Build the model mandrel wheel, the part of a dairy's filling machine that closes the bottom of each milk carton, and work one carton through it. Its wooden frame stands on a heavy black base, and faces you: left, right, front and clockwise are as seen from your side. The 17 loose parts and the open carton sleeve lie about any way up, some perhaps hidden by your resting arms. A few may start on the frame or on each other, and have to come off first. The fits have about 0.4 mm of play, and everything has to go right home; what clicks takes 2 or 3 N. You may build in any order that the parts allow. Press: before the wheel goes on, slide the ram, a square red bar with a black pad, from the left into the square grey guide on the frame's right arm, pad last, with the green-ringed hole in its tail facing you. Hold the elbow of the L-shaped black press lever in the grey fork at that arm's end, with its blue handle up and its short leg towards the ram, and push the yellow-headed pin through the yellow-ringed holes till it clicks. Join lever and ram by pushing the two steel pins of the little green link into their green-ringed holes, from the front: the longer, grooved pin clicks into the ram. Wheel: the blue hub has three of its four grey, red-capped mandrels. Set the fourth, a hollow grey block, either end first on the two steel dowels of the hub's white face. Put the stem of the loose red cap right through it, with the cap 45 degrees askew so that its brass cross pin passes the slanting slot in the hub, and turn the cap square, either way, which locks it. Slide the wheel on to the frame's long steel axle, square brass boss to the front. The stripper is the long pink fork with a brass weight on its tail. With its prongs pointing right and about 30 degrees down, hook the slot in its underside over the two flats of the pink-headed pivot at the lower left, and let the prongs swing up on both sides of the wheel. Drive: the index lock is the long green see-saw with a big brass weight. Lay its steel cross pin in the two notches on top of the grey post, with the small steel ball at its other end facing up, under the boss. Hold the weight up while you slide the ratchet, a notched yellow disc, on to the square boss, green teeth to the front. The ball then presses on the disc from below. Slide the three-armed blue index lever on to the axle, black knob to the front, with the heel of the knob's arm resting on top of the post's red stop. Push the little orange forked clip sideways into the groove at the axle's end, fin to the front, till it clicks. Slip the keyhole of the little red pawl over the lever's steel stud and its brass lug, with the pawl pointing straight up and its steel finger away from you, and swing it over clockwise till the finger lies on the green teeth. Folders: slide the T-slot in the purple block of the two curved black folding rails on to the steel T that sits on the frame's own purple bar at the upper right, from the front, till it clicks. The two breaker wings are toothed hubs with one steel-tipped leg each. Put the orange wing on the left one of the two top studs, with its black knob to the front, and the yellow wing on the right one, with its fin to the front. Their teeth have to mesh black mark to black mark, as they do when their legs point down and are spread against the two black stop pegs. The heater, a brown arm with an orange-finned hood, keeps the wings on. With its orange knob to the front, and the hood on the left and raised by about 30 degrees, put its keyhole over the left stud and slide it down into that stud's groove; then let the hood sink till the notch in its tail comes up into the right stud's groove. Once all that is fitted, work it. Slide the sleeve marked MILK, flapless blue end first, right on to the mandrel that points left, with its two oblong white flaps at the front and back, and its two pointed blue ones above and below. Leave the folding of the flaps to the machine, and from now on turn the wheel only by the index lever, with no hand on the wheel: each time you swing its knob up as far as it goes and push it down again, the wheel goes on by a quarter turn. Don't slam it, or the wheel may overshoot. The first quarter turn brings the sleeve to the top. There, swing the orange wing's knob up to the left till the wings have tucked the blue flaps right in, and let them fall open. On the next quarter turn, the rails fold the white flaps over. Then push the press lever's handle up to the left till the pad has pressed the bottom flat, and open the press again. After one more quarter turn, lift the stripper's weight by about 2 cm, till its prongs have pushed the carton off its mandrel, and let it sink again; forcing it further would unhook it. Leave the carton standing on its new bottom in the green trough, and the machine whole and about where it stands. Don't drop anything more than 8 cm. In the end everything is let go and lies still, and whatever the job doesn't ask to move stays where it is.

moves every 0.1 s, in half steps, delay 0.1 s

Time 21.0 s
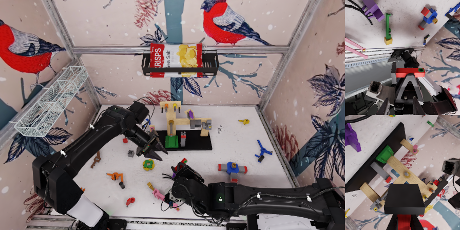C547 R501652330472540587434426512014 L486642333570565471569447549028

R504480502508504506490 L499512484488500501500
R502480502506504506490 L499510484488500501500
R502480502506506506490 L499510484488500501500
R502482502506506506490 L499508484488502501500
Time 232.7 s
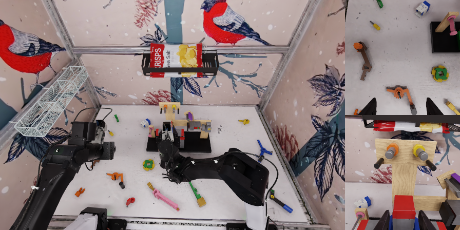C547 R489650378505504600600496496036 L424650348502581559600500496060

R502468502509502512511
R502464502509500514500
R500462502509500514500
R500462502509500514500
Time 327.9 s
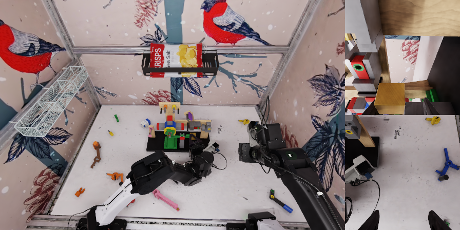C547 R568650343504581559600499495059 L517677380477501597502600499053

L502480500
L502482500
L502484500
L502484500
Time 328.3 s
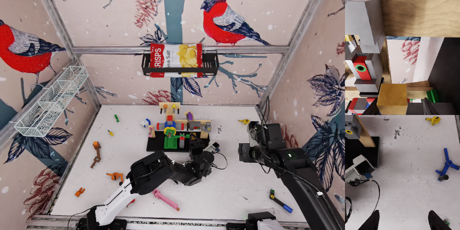C547 R568650343504581559600499495059 L517676380478501598502600500053

L502486500
L502486500
R516514495493492486500 L500488496
R534528492487486473500 L500490492502498498500
R567558478466474456488 L503486476
R594588465449466443488 L504482462504498496500
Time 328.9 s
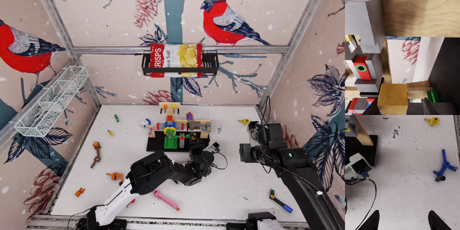C547 R571651343506582557600494498057 L517676380478501598502600499053

R613604442431456438484 L507478452504500494500
R614610424419446440491 L507474446504502492500
R605602404413438453493 L498460462501502488500
R598594393408432465500 L487450479501502486500
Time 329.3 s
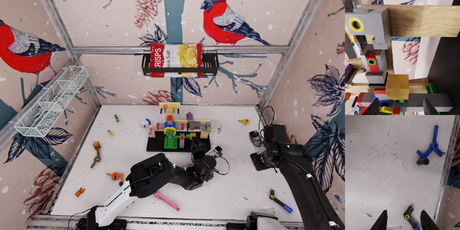C547 R588666336522592532594471519039 L519674374480501598501600500053

R584586379409430481500 L476442491499502482505
R571580374407430493500 L472444495499502482505
R552576383422442504500 L468450496497504484500
R537574398437452511500 L466458496495504484500
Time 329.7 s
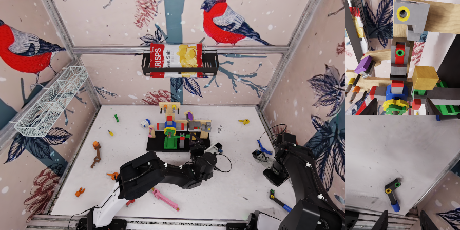C547 R603679320527596499582478553038 L516664371481502598509600500057

R518560423456466510500 L460464496493504486500
R507546446470478510500 L458466496493504484500
R500526468482484505500 L458472492493504486500
R499516478486492505500 L460476492493504486500
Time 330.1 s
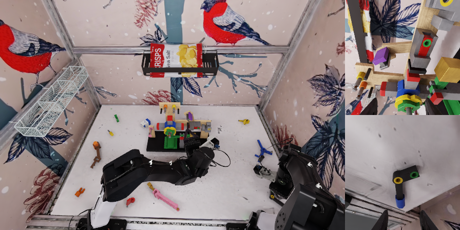C547 R607688310524596485574493567038 L511655370484506599517599497057

R497510480488494503500 L457484490493502486500
R495508478488496503500 L457488490491502486500
R493506476488498503500 L451490487491500486500
R491506476488498505500 L447488485491500486500
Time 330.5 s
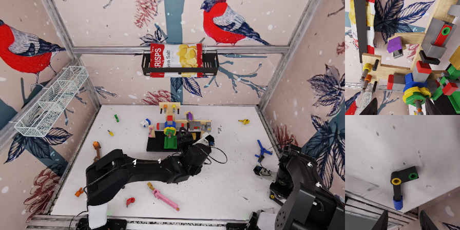C547 R607689311524596485573492568038 L505650369487510599524597493057

R491506476488498505500 L443490483491500486500
R491506476488498505500 L441492483491500486500
R491506476488498505500 L441498481489498487500
R491506476488498505500 L441502479487498487500
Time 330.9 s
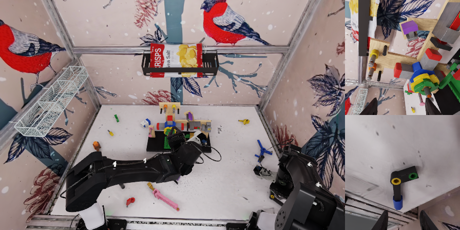C547 R607689311525596485572492569038 L496646366488515598531595489057

R491506476488498505500 L431506474485496485500
R493504480490500505500 L420512470485496485500
R495504486494500502500 L406516463483494483500
R495502490 L398520457481492481500
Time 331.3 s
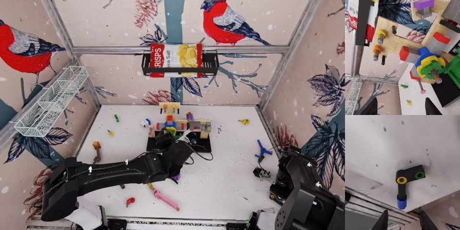C547 R607689309523596482572495569038 L485643361489522597539591484057

R496502492 L394530462475490477500
R498500494 L392540468469490474500
R498500496 L383556490456484466500
R498500496 L378566506446478459500
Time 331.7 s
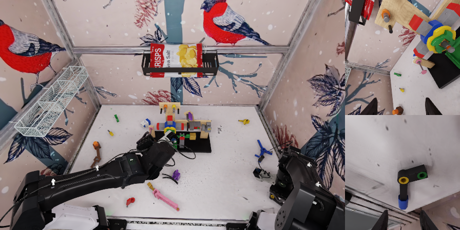C547 R607689308523595481572496569038 L468643356489534593553582477057

R498500496 L370566507441470447500
R498500496 L374564497439468437500
R498500496 L390548474444466425500
R498500496 L406532459450464417500
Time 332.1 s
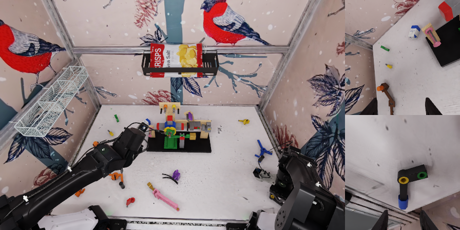C547 R607689308523595481572496569038 L443650358483560578578557473057

R498500496 L429514446462466416500
L443502441470466419500
L467498452481474437500
L484494467487482453500
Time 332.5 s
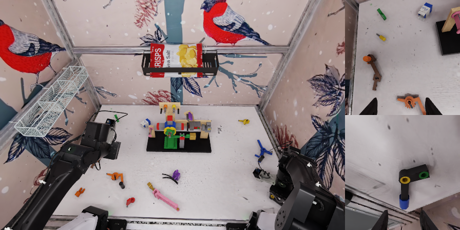C547 R606689308523595481572497569038 L425651351492577563598518491057

L503498486493494472500
L510498497495500484500
L510496503500502492500
L506494508
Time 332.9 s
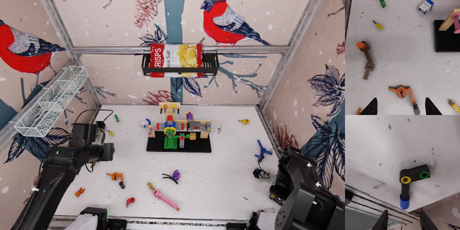C547 R606689308523595480572497569038 L424651347500581559600503497057

L503492510
L501492510
L501492510
L501492510
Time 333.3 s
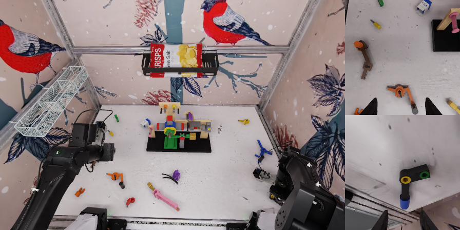C547 R606689308523595480572497569038 L424651347501581559600501496057

L499492510
L499492510
L501492510
L501492512
L499492510
L501492510
L501492512
L501492512
L499492512
L499492512
L501492512
L501492512
L499492512
L499492512
L501492512
L501492512
L499492512
R506506504 L499492512
R510514507502498498500 L501492512
R516528505 L501492512
R516538503 L499492512
R518540503500498498500 L499492512
R516528507 L501492512
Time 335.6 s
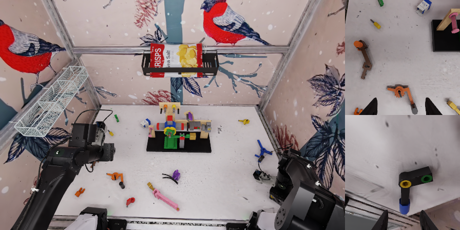C547 R607693307523595480572497569038 L424651347501581559600501496057

R514522507 L501492512
R512520505500498498500 L499492512
R508522500 L499492512
R508524498 L499492512
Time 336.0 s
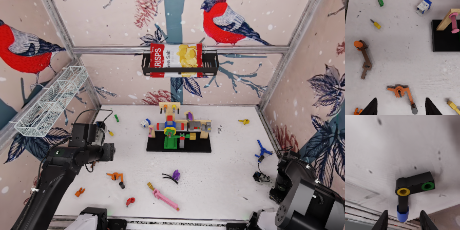C547 R608696307524595481571496570038 L424651347501581559600501496057

R506520498 L501492512
R506518500498500500500 L501492512
R506516500 L501492510
R504512500 L499494510
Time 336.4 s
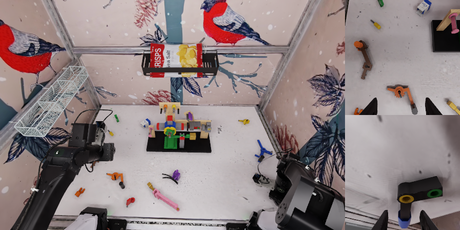C547 R609698306524595480571497570038 L424651347501581559600501496057

R504510500 L499494510
R504506502 L501494510
R504506502 L501494510
R502506502 L501494510
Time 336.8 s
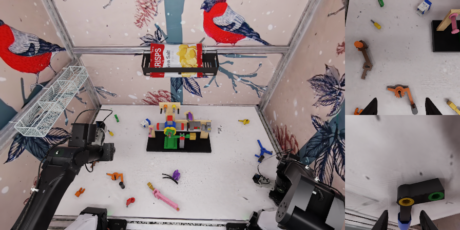C547 R609699306524595480571497570038 L424651347501581559600501497057

R502506502 L501494510
R502506500 L501494510
R502506500 L501494510
R502506502 L501494510
R502506502 L500496508
R504506502 L500496506
R504506502 L500496506
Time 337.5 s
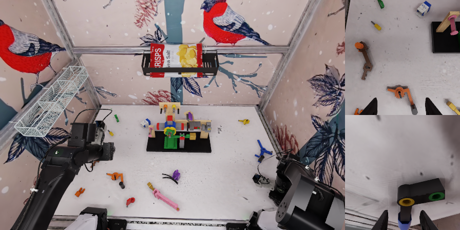C547 R609699306524595480571497570038 L424650347501580560600501497057

R502506502 L498498506
R502506502 L498496506
R502506502 L500498506
R502506502 L500498506
R502506500 L500498506
R502504500 L500498506
L500498506
L498498506
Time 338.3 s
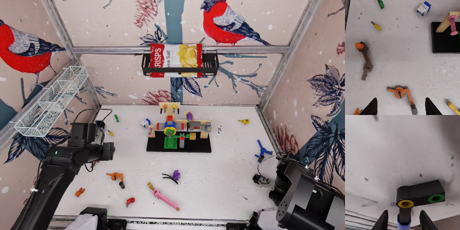C547 R609699306524595479571497570038 L424650347501580560600501497057

L498498504
hold
hold
hold
R500502500500500502462
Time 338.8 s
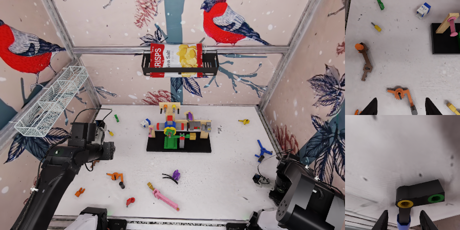C547 R609700306524595479571497570038 L424650348501580561600501497057

R500502500500500500462
R500500500500500500484
R498500502500500500489
R498500502500500500489
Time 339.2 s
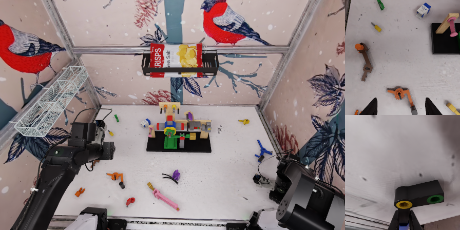C547 R609700306524595479571498570011 L424650348501579561600501497057

R500500502500500500489
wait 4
R496490498498500502490
R492480492496500504490
R486462505496492504490
R481446521500482502490
R459442556504456500490
R434448582506434500490
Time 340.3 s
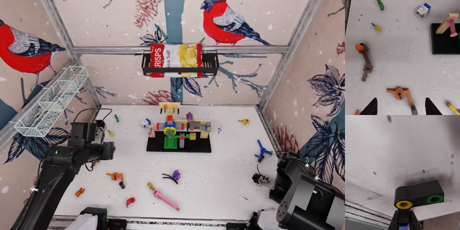C547 R608696307523595479568500574011 L424649348501579561600501496057

R400462585502416502490
R382468582502408502490
R373474569504408502490
R373476561506412502490
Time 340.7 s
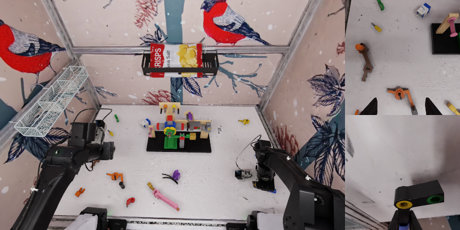C547 R592692321530595492526500596011 L424649348501579561600501496057

R400496543508434504490
R427512530508454504490
R463522516504478504490
R482530501500490502490
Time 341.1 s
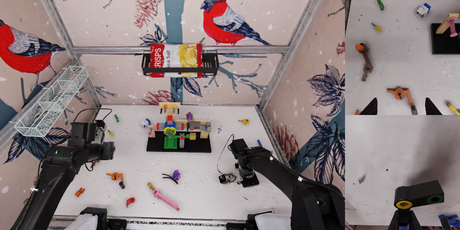C547 R577692327530595505490498599011 L424649348501579561600501496057

R492520498
R492510500
R492500504
R492498504
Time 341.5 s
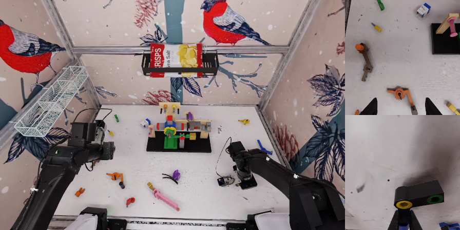C547 R576696326530595505488499599011 L424649348501579561600501496057

R494498502
R494498502
R494498502
R494500502
R494500500
R494498500
R494498500
R494500500
R494498500
R494500500
R494498500
R494498500
R494500500
R494498500
R494498500
R494500500
R494500500
R494498500
R494498500
R494500500
R494500500
R494502500
R494506502
R494510502
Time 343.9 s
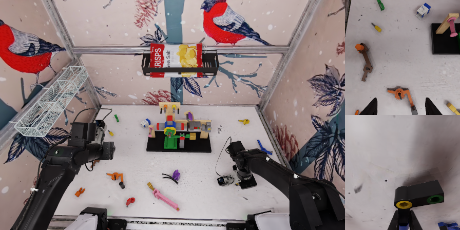C547 R576696327530595506488498599012 L424649348501579561600501496057

R494516502
R494514502
R494516502
R494516502
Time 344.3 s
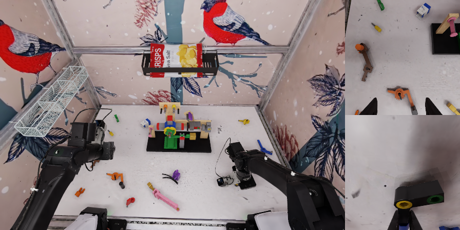C547 R576698327530595505488499599012 L424649348501579561600501496057

R494514500
R494512500
R494510500
R494508500
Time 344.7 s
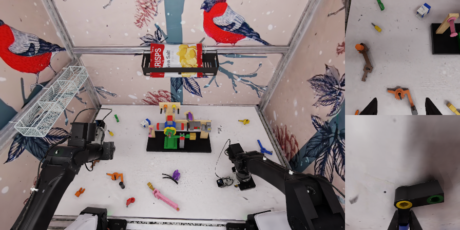C547 R576700327530595505488499599012 L424649348501579561600501496057

R500500500500500500490
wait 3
R498500502500500500514
hold
R498500502500500500523
R498498502502500500511
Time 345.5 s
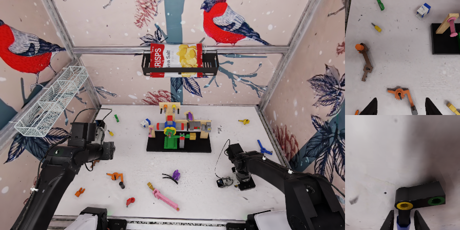C547 R576700327531595504488499599026 L424649348501579561600501496057

R498496502502500500506
R498496502
R500498502
R500496502
R498496502
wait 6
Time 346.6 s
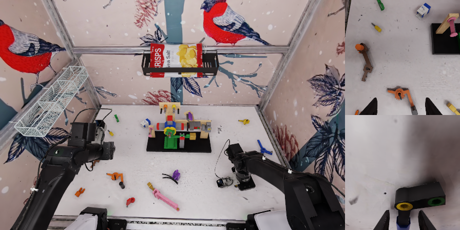C547 R576700327531595504488499599034 L424649348501579561600501496057

hold
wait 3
R500490496
R497484490498502500500
R491466488496506502500
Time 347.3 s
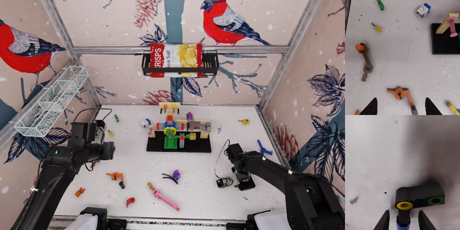C547 R576699326531595505488499599034 L424649348501579561600501496057

R485452491496510502500
R486444495500532508505
R489444491503554512505
R497454486501578518500
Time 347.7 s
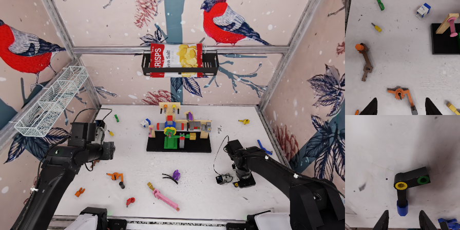C547 R574692327531595504495497600037 L424649348501579561600501496057

R501460482499594522500
R505462482499606522500
R501466482495610522500
R499466482493612522500
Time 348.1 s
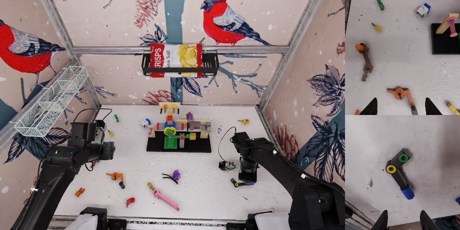C547 R576684327523597497538494592039 L424649348501579561600501496057

R497466482493614522500
R497462484491614520500
R495460486489614521500
R498466492489614519505
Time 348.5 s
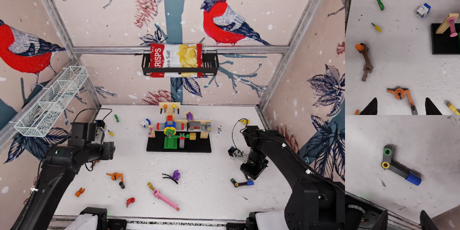C547 R577678326511599487581499558039 L424649348501579561600501496057

R498474496489614519505
R502492502489612519500
R506506508487612519500
R511520511487614519500
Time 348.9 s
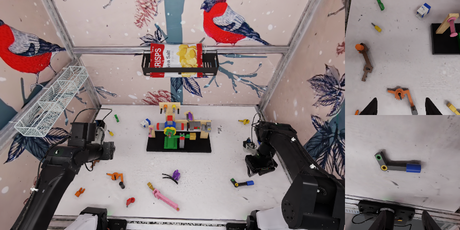C547 R579674327496598482600505507043 L424649348501579561600501496057

R513524513485614519500
R515526517485612519500
R517530521485612517500
R519530523485612517500
